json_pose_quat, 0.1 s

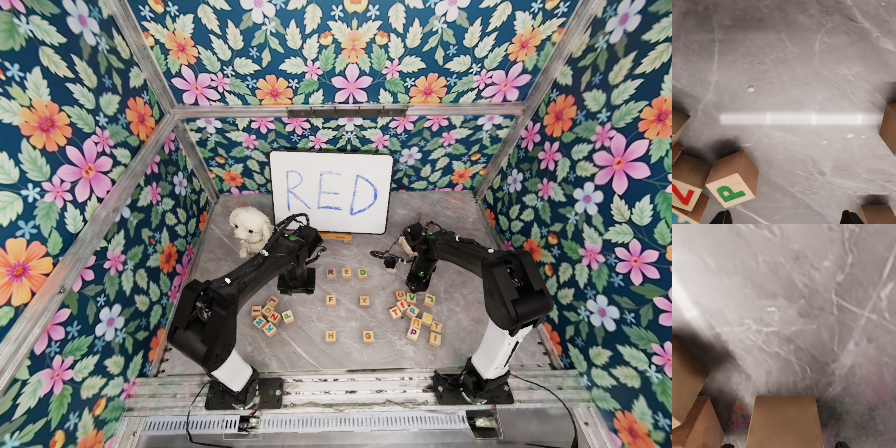R 302 -207 33, -1 0 -100, 91 -42 -1, 42. L 250 167 103, -2 1 -100, 0 -100 -1, 49. Camera -100 61 875, 62 -1 -79, -2 -100 0
{"right": {"position": [0.302, -0.207, 0.033], "rotation": [0.003, -0.844, -0.537, 0.006], "gripper": 0.042}, "left": {"position": [0.250, 0.167, 0.103], "rotation": [0.004, -1.000, 0.001, 0.010], "gripper": 0.049}}

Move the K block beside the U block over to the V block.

{"right": {"position": [0.302, -0.207, 0.036], "gripper": 0.043}, "left": {"position": [0.250, 0.188, 0.103], "rotation": [0.004, -1.000, 0.002, 0.010], "gripper": 0.050}}
